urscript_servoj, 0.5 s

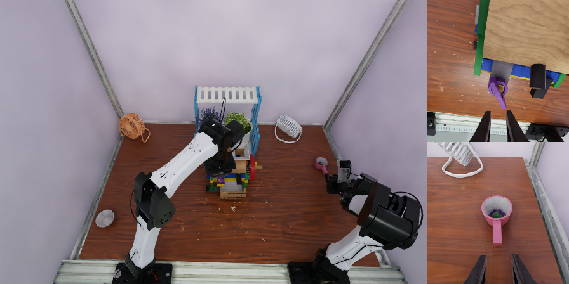R joints -36 98 31 31 -31 -20, 364 -463 53, 87 0 -50, 1 -100 0, 30. L joints -42 117 123 -92 1 -55, 290 32 197, 4 -6 -100, 21 -98 7, 18. Camera -115 58 882, 64 0 -77, 0 -100 0
servoj([-0.6351, 1.7145, 0.5496, 0.5419, -0.5375, -0.3491]) # right
rq_move(173) # right
servoj([-0.7360, 2.0436, 2.1527, -1.5984, 0.0170, -0.9655]) # left
rq_move(205) # left

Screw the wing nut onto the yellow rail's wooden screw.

rq_move(171) # right
servoj([-0.7392, 2.0650, 2.0867, -1.5344, -0.0052, -1.3684]) # left
